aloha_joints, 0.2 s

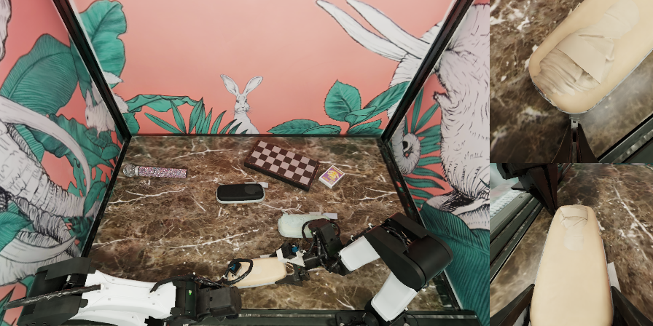R joints 32 98 19 29 -56 -45, 151 -44 24, -13 89 -43, 99 14 -2, 77. L joints -84 62 19 -25 -23 -43, 82 109 19, 41 -30 -86, -60 -80 0, 4. Camera -133 55 895, 63 0 -78, 1 -100 0
[-1.472, 1.090, 0.336, -0.439, -0.397, -0.747, 0.04, 0.553, 1.704, 0.323, 0.508, -0.985, -0.782, 0.83]

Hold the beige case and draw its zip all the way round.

[-1.624, 1.380, 0.530, -0.612, -0.587, -1.404, 0.00, 0.556, 1.700, 0.323, 0.513, -0.974, -0.780, 0.69]
